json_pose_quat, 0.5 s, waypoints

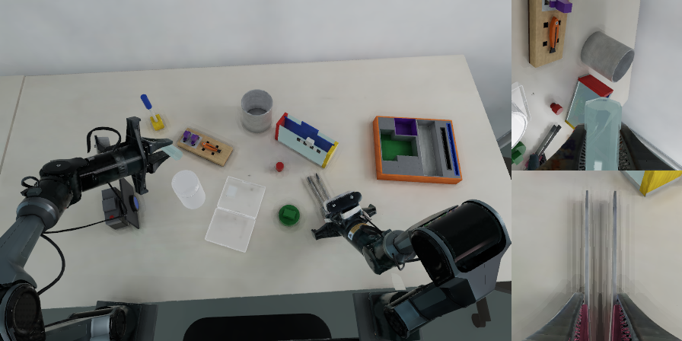R 247 -204 17, 65 25 -72, 35 -94 0, 24. L 353 181 197, 54 -65 -54, 63 -12 77, 22. Camera 10 -5 860, 39 -1 -92, -5 -100 -1
{"right": {"position": [0.247, -0.204, 0.017], "rotation": [0.069, -0.912, -0.164, -0.370], "gripper": 0.024}, "left": {"position": [0.353, 0.181, 0.197], "rotation": [0.474, 0.746, 0.463, 0.066], "gripper": 0.022}}

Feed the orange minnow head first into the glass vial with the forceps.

{"right": {"position": [0.279, -0.181, 0.066], "rotation": [0.064, -0.911, -0.199, -0.355], "gripper": 0.023}, "left": {"gripper": 0.000}}
